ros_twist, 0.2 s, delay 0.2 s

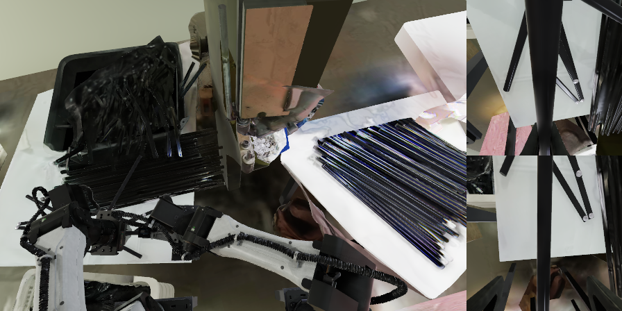R 195 137 85, 17 32 -93, 98 -7 16, 84. L 204 288 88, 15 -18 -97, 98 -8 16, 10. Camera 54 12 798, 45 -3 -89, -7 -100 0

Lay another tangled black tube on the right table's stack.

right_twist: {linear: {x: 0.000, y: 0.000, z: 0.000}, angular: {x: 0.00, y: 0.00, z: 0.00}}
right_gripper: {position: 0.080}
left_twist: {linear: {x: -0.004, y: -0.003, z: 0.000}, angular: {x: 0.00, y: 0.01, z: -0.01}}
left_gripper: {position: 0.000}
